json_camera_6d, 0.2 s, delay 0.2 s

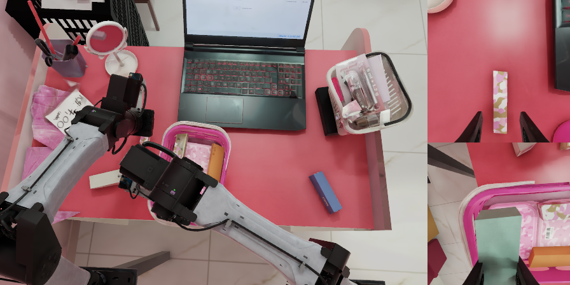R -74 122 669, -11 27 96, 24 -93 28, 33. L -191 -59 829, 7 -11 99, 99 11 -6, 43. Camera 844, -3 -28 -96
{"right": {"position": [-0.074, 0.122, 0.669], "rotation": [-0.964, -0.264, -0.039, 0.243, -0.927, 0.285], "gripper": 0.033}, "left": {"position": [-0.191, -0.059, 0.829], "rotation": [0.107, -0.988, -0.113, 0.992, 0.114, -0.061], "gripper": 0.043}}

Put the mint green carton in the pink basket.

{"right": {"position": [-0.072, 0.125, 0.676], "rotation": [-0.963, -0.268, -0.006, 0.254, -0.921, 0.294], "gripper": 0.028}, "left": {"position": [-0.191, -0.060, 0.829], "rotation": [0.107, -0.988, -0.113, 0.992, 0.114, -0.061], "gripper": 0.043}}
